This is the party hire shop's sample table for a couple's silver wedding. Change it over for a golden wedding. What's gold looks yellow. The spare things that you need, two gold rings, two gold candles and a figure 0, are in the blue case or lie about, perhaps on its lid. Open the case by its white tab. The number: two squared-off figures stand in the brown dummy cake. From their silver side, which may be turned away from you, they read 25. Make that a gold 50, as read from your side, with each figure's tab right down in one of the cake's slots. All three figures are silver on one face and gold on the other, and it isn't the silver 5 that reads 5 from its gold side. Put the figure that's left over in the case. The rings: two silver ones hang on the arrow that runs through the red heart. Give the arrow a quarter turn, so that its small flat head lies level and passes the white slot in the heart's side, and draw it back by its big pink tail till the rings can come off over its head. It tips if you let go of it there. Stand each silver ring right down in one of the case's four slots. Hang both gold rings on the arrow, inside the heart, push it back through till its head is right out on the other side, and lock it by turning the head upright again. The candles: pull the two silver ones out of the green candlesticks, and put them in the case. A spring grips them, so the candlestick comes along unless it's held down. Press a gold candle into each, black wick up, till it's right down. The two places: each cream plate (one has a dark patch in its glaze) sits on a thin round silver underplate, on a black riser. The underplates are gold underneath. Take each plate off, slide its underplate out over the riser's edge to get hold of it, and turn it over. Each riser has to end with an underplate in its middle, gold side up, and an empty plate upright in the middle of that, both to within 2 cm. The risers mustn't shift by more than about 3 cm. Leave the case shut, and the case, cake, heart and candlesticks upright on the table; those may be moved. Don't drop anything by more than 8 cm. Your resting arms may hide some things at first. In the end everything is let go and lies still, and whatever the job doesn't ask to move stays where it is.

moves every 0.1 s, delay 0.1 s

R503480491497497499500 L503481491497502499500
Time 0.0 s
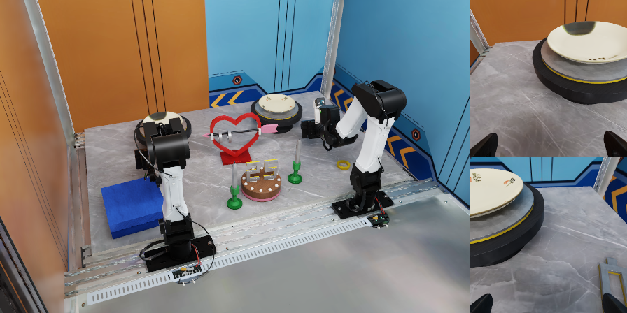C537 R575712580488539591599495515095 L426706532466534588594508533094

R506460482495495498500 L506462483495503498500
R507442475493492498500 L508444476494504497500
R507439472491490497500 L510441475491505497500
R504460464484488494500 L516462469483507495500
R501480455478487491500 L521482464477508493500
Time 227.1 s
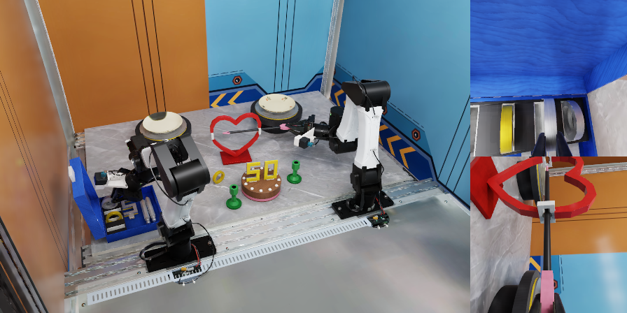C537 R546702561406504534498400507010 L402713476429571502473471592009

hold
hold
hold
hold
hold
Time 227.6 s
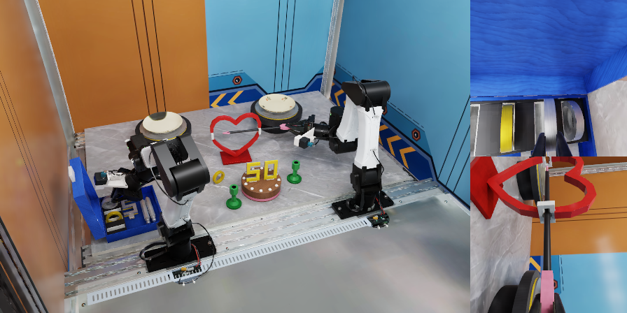C537 R546702561406504534498400507010 L402713476430571501472471592009

L503502500499502500491
L506504500
L506505500498503500491
L504507498497502499491
L502510496495500498491
L501514497493500497491
L501515498493500497491
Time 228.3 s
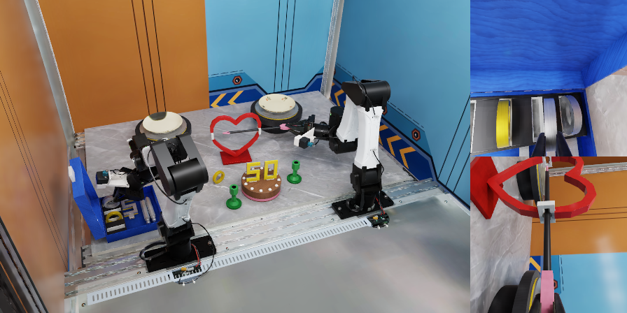C537 R546702561406504534498400507010 L403716477431572500474475593009

L499511499494500497491
L502513499495501496492
L503516499494501495491
L505519500494502494492
L506521499494502493491
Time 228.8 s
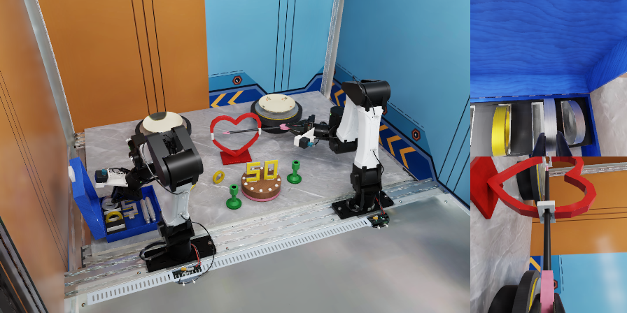C537 R546702561406504534498400507010 L401715477429571495473479594009

L508520497495502492491
L510520496496503492491
L512520496497503491491
L512520495497503491491
L512520495497503491491
L512520496497503491491
L512520495497503491491
L512520495497503491491
L513512494501503494492
L513504493506503496492
L513497492509502497492
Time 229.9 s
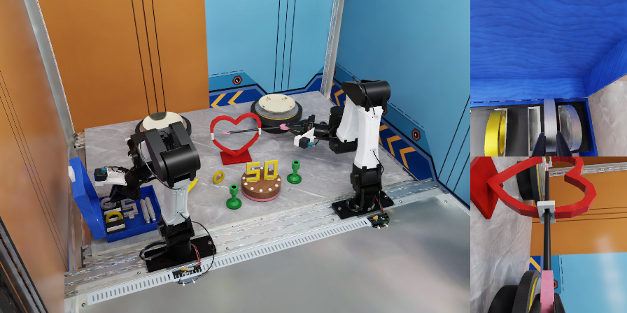C537 R546702561406504534498400507010 L401715478429571496473478594009

L510491492510501499492
L500488494507497495491
L493491494503493490492
L495499496499494489491
L501505500498498491491
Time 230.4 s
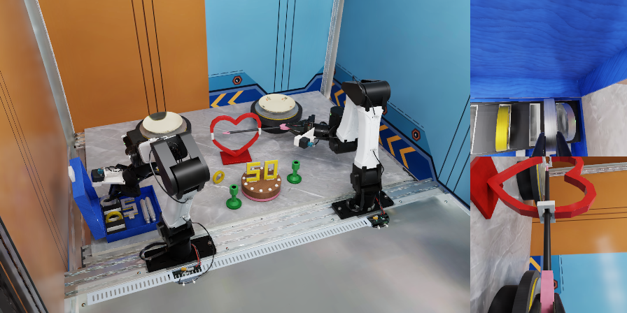C537 R546702561406504534498400507010 L400709477433574500467470590009

L509513497496501492492
L508511495496501494492
L505507497498500497492
L503504498
L502503499
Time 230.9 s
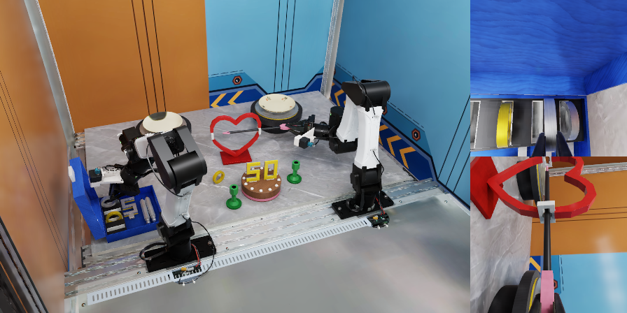C537 R546702561406504534498400507010 L401712476437578497466475591009

L502503499
L502503499
L502503498
L501503498
L501503498
L502503498
L502503499
L502503499
L502503498
L502503498
L502503498
L502503498
L502503498
L501503498
L501503498
L502502498
L502502499
L502503499
L501502499
L501502499
L501502499
L502506500498501498492
L503509501496502497492
L503510501496502497492
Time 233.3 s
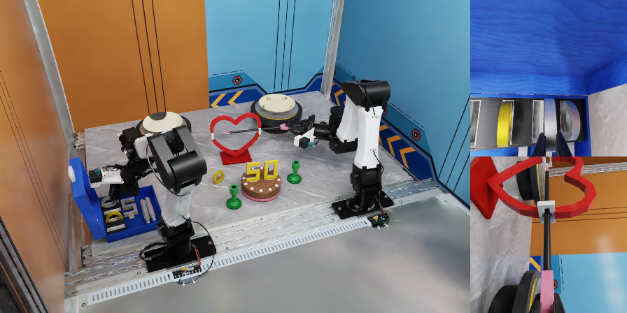C537 R546702561406504534498400507010 L402713476438578496465477591009

L502508502497501498492
L500508502496501498492
L499510502495501497492
L498510503495500497492
L500513503495501496492
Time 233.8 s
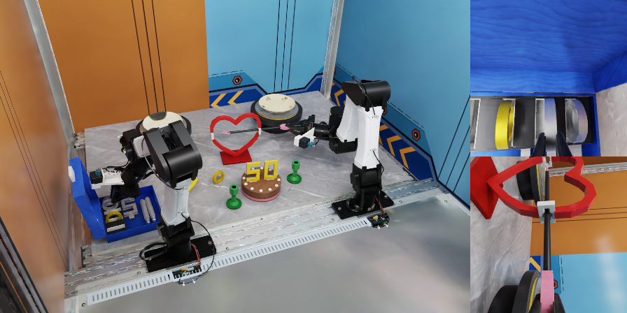C537 R546702561406504534498400507010 L401715477439579492465483592009

L502515502496501495492
L504517501496501493492
L506520502496502492492
L507522501495502491492
L509522500496502491492
